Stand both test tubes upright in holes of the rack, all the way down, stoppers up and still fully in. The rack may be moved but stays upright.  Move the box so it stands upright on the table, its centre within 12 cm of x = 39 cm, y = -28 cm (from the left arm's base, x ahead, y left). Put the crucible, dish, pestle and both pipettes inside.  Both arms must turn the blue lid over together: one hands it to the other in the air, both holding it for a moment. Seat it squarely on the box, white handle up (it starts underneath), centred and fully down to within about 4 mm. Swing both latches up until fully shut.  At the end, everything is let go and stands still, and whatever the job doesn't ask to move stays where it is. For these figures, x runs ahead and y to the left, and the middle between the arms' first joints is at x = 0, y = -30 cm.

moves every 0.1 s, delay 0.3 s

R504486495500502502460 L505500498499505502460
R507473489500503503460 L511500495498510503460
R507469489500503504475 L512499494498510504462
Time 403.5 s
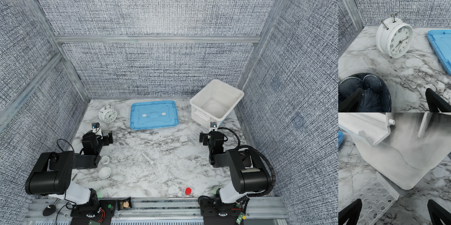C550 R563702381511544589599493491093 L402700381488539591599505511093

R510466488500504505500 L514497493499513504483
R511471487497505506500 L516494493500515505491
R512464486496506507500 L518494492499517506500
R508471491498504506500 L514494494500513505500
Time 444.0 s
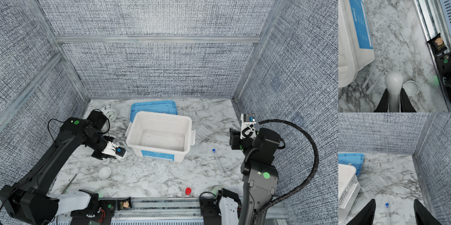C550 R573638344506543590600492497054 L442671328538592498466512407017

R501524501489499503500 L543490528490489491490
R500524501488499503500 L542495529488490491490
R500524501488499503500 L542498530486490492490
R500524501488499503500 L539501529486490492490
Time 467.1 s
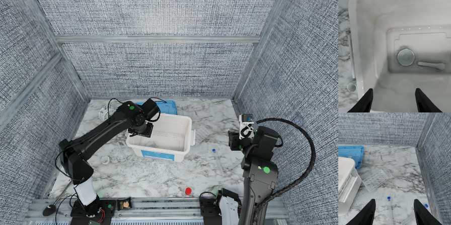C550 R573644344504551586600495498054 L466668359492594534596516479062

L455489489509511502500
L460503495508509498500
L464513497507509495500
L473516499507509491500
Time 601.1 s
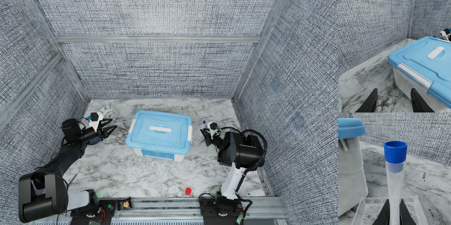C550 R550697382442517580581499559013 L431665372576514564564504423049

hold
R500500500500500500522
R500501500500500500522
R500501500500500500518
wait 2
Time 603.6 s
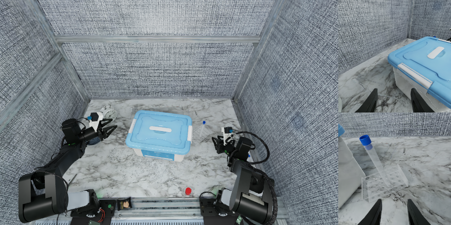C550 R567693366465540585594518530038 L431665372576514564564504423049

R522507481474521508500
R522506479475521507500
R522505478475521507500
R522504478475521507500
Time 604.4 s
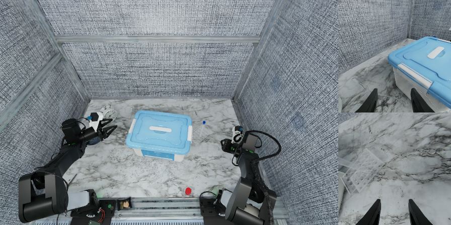C550 R580696359488572569594531485039 L431665372576514564564504423049

R520503475475521506500
R518502474476521506500
R518502473476521506500
R517502472476521506500
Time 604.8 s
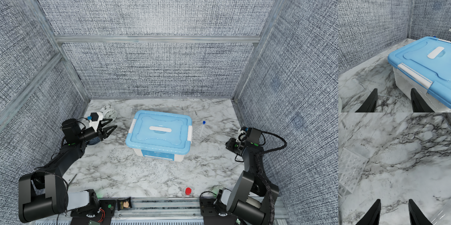C550 R586698355495584554587530462039 L431665372576514564564504423049

R517501472475521506500
R516500472475521506500
R516499471475521506500
R515500469475521506500
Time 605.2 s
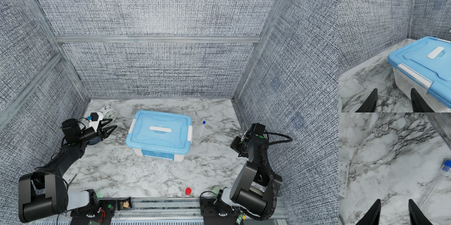C550 R592698352499592539579525443039 L431665372576514564564504423049

R514500468475521506500
R509508471479517505500
R504514474483513504500
R500517477486509503500
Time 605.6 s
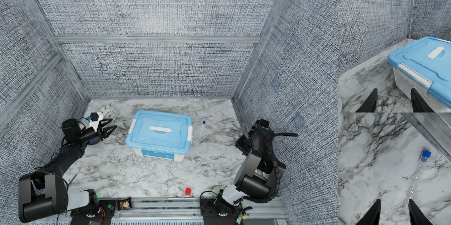C550 R599700348499598517564514424039 L431665372576514564564504423049

R500516481489508503500
R499513482490506503500
R499512484492505502500
R498509486494504501500
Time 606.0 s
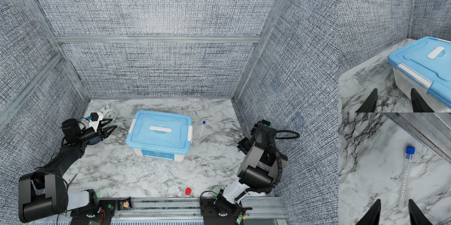C550 R602704345498600505555506417039 L431665372576514564564504423049

R497510486494503501500
R497510487494503502500
R497510487494503502500
R497509487494503502500
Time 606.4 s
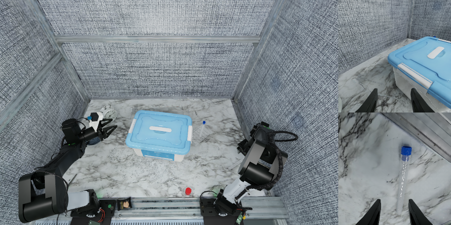C550 R603708344497600503553504415039 L431665372576514564564504423049

R496506487495503502500
R496503487495503501500
R496502487495502502500
R496500487494502502500
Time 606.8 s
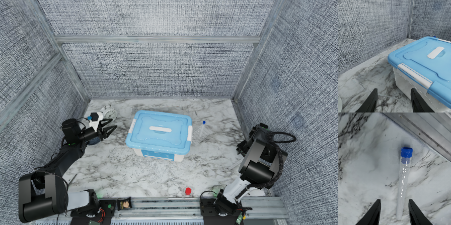C550 R603711344497600502553504415039 L431665372576514564564504423049

R496500487494502502500
R496500487494502502500
R496500487494502502500
R496500487494502502500
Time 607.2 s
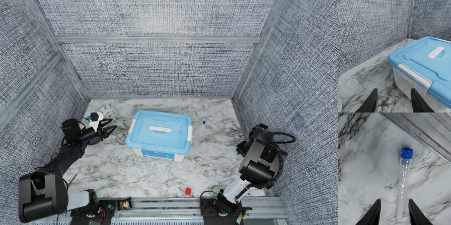C550 R603711344497600503552504415039 L431665372576514564564504423049

R496500487494502502500
R496499488495502502500
R497499490496502502500
R497499493497501501500
R498499495
R498499496
R498499496
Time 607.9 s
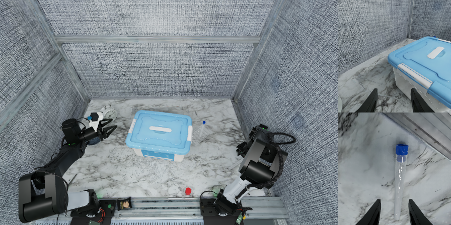C550 R602712342497600500551502414039 L431665372576514564564504423049

R498499496
R498499497
R498499497
R498499498
hold
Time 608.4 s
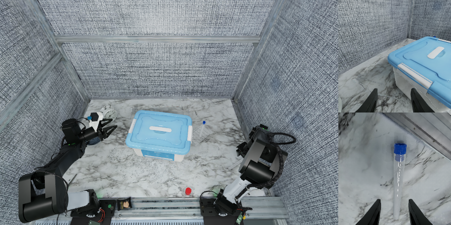C550 R602712341497600499551501414039 L431665372576514564564504423049

hold
R500505499499501500500
R501510498499502500500
R502511498
R502513499
R503512501500501500500
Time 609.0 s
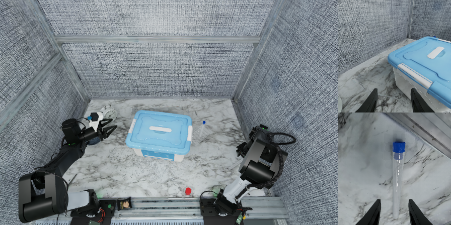C550 R602712341496600498551500414039 L431665372576514564564504423049

R503512502
R503511502
R502511502
R502511502
